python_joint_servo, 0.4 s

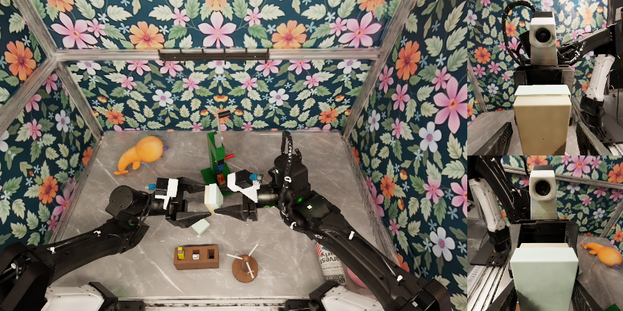R joints 31 64 51 -4 -57 -21, 199 -24 324, 2 99 -17, 99 0 12, 52. L joints -33 76 32 65 58 -10, 198 8 321, -3 -98 18, -99 1 -14, 66. Camera -125 -60 885, 64 0 -77, -1 -100 -1
right.servo_j([0.541, 1.116, 0.896, -0.077, -0.995, -0.373])
right.gripper.move(0.052)
left.servo_j([-0.569, 1.319, 0.554, 1.132, 1.009, -0.181])
left.gripper.move(0.066)

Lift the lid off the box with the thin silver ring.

right.servo_j([0.541, 1.116, 0.896, -0.077, -0.994, -0.373])
right.gripper.move(0.049)
left.servo_j([-0.570, 1.323, 0.548, 1.144, 1.006, -0.189])
left.gripper.move(0.057)
